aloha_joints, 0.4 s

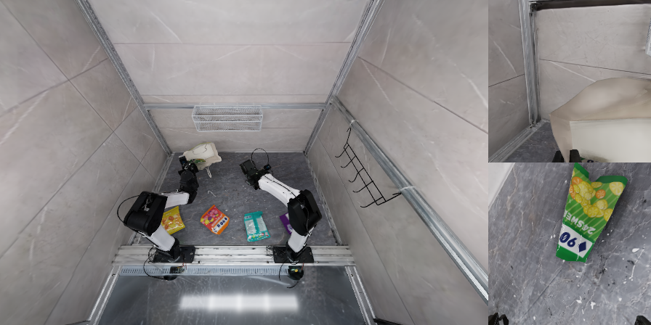R joints 35 100 76 -34 25 82, 397 -113 154, 63 -7 -77, -65 -60 -48, 87. L joints -15 97 39 63 -41 3, 450 298 244, 89 44 9, 44 -90 2, 3. Camera -118 -56 906, 64 0 -77, 0 -100 0
[-0.267, 1.692, 0.688, 1.100, -0.722, 0.050, 0.03, 0.616, 1.738, 1.319, -0.590, 0.437, 1.433, 0.94]

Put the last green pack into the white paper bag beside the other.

[-0.267, 1.692, 0.688, 1.100, -0.722, 0.050, 0.00, 0.705, 2.078, 1.586, -0.822, 0.835, 1.548, 0.95]
